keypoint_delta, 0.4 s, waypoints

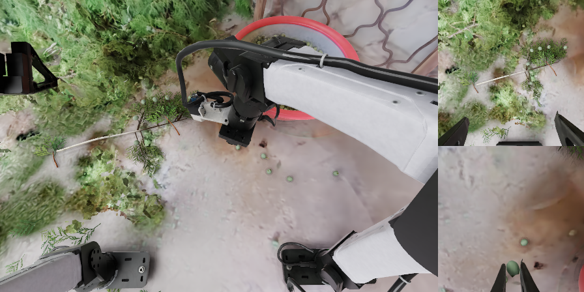R 36 465 230, -15 99 2, 32 3 95, 14. L -299 253 217, 0 89 45, 100 -2 3, 92. Camera 564, 1 91 41, 100 -1 0

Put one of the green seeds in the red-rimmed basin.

R546432547483497533493495519 L500500500
